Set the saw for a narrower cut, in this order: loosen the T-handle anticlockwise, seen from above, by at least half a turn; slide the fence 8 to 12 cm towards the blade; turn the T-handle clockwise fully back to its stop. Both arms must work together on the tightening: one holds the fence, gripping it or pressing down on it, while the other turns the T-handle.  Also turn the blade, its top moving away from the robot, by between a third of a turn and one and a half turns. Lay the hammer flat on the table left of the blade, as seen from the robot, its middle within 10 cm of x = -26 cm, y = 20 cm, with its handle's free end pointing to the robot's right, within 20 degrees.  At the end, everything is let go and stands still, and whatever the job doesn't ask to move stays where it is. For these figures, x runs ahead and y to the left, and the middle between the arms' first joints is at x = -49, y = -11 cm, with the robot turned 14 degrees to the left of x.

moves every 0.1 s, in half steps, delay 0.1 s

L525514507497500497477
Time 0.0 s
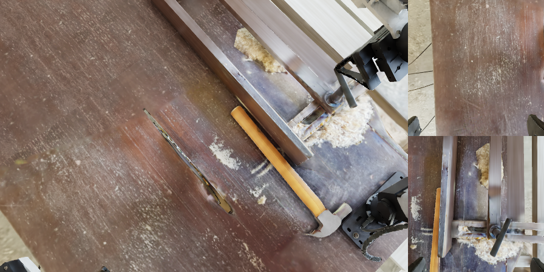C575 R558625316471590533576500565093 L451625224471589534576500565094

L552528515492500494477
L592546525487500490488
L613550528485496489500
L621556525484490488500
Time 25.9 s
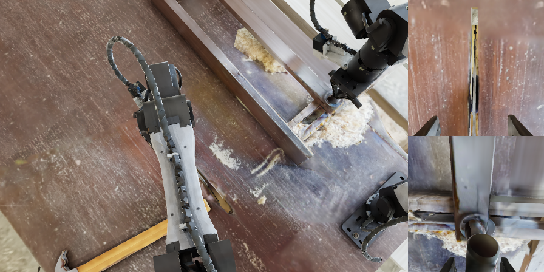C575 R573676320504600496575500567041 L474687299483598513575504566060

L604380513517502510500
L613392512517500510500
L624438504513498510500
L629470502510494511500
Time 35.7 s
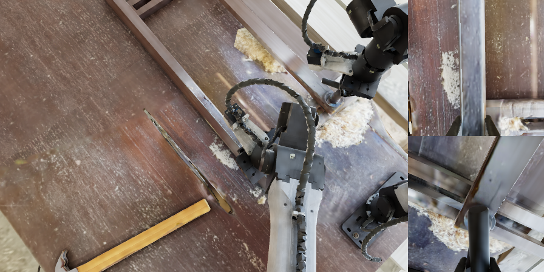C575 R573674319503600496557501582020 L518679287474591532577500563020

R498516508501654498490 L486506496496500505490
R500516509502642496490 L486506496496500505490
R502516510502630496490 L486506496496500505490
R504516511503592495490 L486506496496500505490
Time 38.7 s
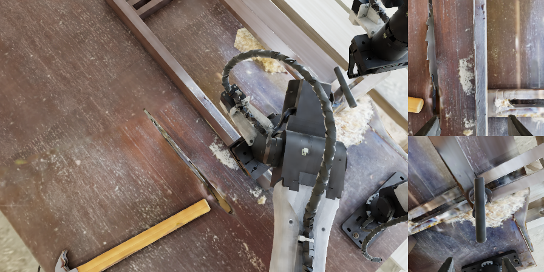C575 R573652320500600495598501521044 L515655286473591532577500563060

L504502502
hold
hold
hold
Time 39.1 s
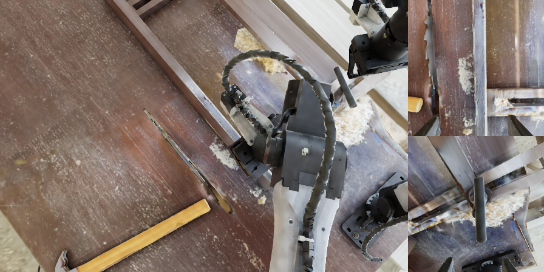C575 R573652320500600495598501521044 L515655286474591532578500563060

hold
hold
hold
hold
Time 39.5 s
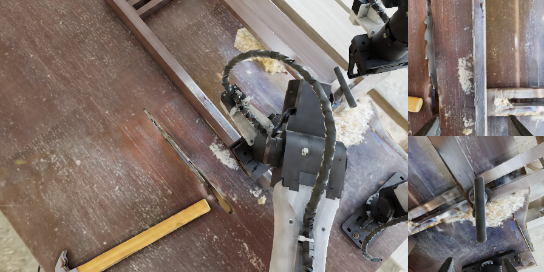C575 R573652320500600495598501521044 L515655286474591532578500563060

hold
hold
hold
hold
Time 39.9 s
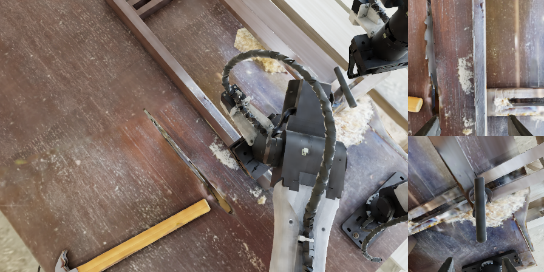C575 R573652320500600495598501521044 L515655286474591532578500563060

hold
hold
hold
hold
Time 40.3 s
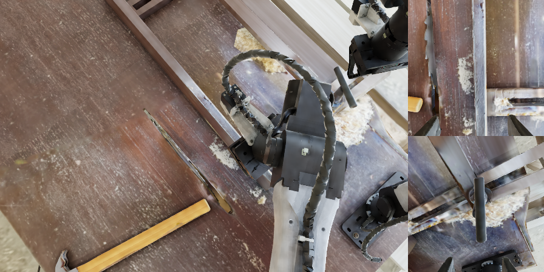C575 R573652320500600495598501521044 L515655286474591532578500563060

done
